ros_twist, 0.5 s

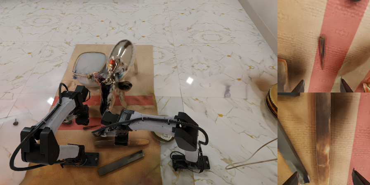R 101 81 117, -1 19 -98, 100 6 0, 77. L 197 296 111, -2 5 -100, 97 26 -1, 50. Camera -145 -31 928, 55 2 -83, 3 -100 -1

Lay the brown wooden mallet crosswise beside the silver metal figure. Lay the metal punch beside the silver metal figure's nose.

finished: true
